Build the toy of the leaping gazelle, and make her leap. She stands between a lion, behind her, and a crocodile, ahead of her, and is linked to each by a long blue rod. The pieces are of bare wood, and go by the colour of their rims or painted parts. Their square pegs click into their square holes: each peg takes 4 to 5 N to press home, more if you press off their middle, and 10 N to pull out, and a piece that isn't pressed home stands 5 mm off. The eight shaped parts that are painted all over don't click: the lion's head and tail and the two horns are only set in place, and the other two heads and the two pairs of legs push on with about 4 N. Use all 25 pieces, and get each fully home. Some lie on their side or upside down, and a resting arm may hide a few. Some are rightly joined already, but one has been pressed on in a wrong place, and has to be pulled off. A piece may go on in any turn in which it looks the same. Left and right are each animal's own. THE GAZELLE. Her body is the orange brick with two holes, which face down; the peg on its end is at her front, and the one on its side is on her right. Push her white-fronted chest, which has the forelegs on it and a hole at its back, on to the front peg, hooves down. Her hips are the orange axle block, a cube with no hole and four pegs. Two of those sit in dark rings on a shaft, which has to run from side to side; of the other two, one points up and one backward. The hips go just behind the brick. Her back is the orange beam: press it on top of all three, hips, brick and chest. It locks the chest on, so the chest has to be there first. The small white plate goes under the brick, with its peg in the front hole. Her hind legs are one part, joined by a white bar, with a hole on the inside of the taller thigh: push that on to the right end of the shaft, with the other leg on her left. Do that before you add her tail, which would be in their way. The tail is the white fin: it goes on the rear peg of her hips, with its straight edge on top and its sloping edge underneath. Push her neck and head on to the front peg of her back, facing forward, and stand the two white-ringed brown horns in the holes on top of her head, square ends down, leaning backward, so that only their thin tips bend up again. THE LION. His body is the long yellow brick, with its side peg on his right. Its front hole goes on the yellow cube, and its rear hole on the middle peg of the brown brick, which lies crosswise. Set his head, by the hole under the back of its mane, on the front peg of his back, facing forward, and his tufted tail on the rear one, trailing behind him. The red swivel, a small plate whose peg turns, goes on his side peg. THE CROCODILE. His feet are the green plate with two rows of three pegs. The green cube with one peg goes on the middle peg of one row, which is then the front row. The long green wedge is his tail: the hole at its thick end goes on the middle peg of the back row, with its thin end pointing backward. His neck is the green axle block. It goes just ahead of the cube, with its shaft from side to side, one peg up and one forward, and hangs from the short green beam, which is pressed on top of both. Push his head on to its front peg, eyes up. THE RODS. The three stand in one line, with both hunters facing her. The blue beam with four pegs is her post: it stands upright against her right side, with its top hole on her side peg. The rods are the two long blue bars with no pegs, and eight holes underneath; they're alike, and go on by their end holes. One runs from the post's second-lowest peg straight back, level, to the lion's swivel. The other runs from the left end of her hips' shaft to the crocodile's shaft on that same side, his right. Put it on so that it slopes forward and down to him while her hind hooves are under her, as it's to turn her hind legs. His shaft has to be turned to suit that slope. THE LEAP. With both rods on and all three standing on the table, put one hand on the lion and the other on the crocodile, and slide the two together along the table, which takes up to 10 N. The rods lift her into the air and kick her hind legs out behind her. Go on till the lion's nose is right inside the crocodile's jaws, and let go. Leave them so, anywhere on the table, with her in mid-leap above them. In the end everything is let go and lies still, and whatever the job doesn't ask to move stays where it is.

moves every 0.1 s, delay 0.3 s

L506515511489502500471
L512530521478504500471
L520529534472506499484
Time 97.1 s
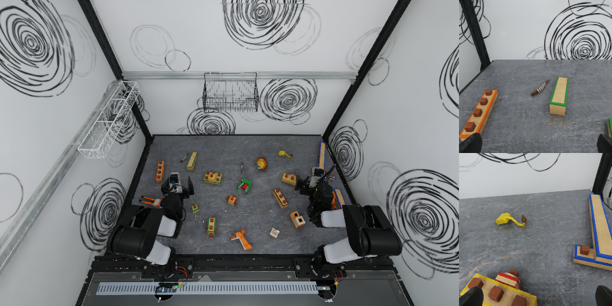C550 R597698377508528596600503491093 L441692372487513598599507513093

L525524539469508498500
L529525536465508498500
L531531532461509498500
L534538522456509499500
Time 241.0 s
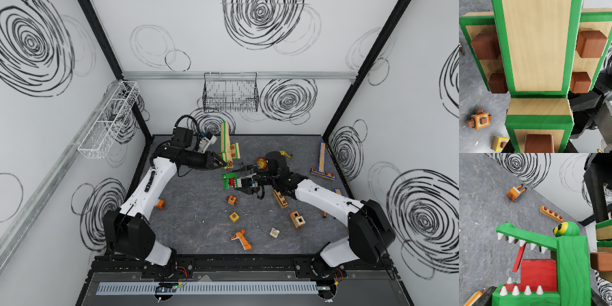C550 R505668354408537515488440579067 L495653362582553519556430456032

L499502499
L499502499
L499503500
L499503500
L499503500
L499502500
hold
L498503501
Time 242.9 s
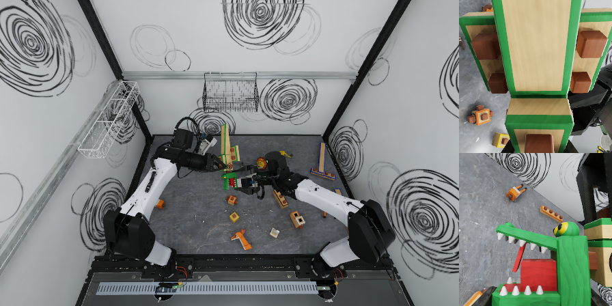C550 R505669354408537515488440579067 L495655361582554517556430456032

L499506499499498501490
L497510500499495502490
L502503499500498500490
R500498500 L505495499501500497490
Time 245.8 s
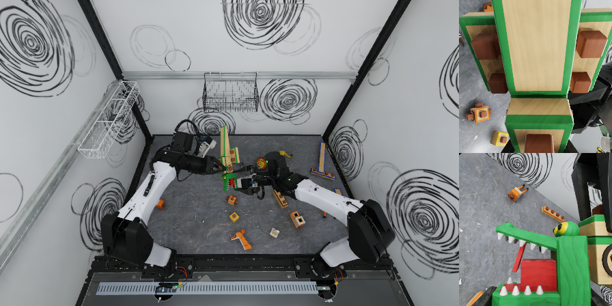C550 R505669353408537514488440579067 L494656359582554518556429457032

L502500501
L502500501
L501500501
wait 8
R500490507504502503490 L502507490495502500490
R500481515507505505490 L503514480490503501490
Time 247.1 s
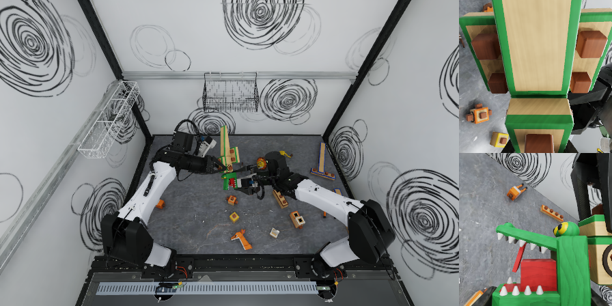C550 R505669354409538515488440579067 L495656359582554519556429457032

R500469522511507508490 L503520471485504501490
R500458530516510511490 L504525462480505502490
R502446536520512513490 L503528456474505502490
R503434543524515516490 L503532448468505501490
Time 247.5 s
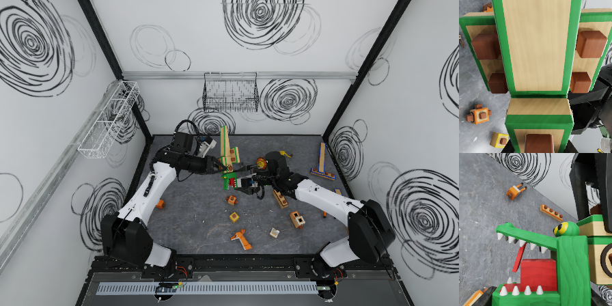C550 R506669354409538515489440579067 L495656359582554519556429457032

R503434542524515516490 L503532449466505502490
R503435542523515516490 L502532451465505502490
R503435542523515516490 L502531451465507503490
R503435542523515516490 L502531452465508504490
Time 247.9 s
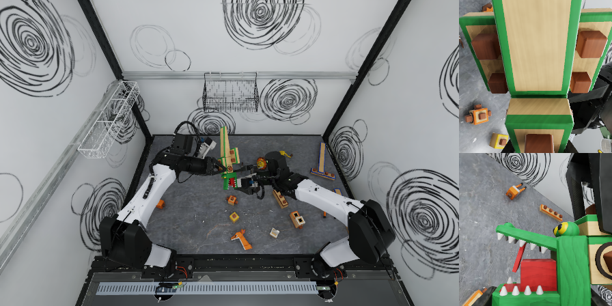C550 R505669354409537515488439579067 L495656358583553520556429457032

R503435542523515516490 L503531451466508504490
R503435542523515516490 L504531449468509504490
R503435542523515516490 L504532449469508503490
R503435542523515516490 L504533448470507503490
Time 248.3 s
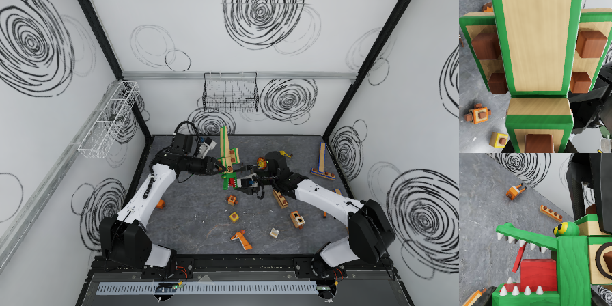C550 R505668354408537515488439579067 L495656358582553519556429457032

R503435542523515516490 L504533449469506502490
R503435542523515516490 L503533450468504501490
R503435542523515516490 L503533451466505502490
R503435542523515516490 L503532452465506502490
R501456528515510511490 L503523467476505502490
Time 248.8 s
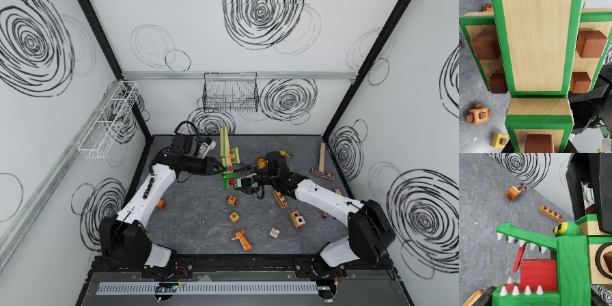C550 R505668354408537515488439579067 L495656358582553520556429457032

R499477515508505506490 L502514482487504502490
R499489505503502503490 L501507491493503502490
R499501496498499501490 L500499501500502501490
R499501497
R499501498
hold
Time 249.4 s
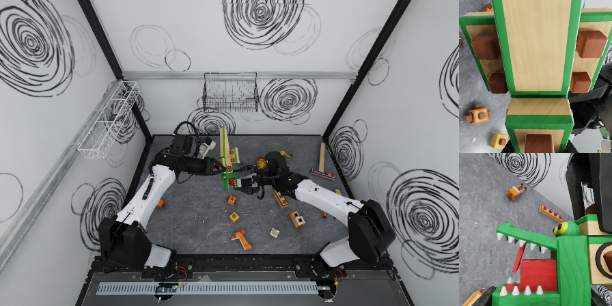C550 R505668354408537515488439578067 L495656358582553520556429457032

hold
hold
hold
hold
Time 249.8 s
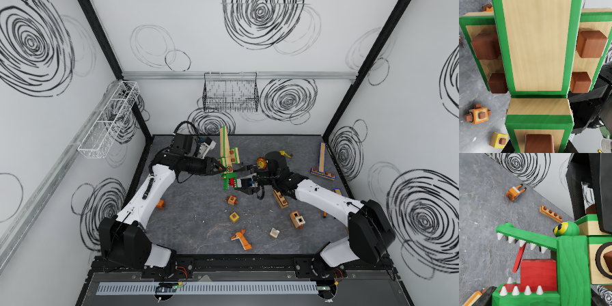C550 R505668354408537515489439579067 L495656358582553520556430456032

hold
hold
hold
hold
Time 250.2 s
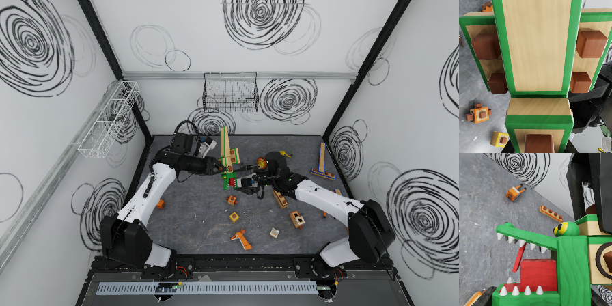C550 R505668354408537515489440579067 L495656358582554519556430456032

hold
R500500500500499500518
R500500500500500500518
R500500500500500499514
